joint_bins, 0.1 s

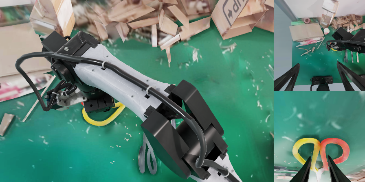R joints 44 141 120 -73 6 -55, 341 75 17, 2 -12 -99, 99 16 0, 39. L joints 12 76 99 -85 7 10, 270 267 313, 49 -2 -87, -1 -100 1, 92. Camera 53 14 803, 36 -3 -93, -7 -100 0

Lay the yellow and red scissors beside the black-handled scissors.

128 127 132 126 128 127 72 128 128 128 128 128 128 255
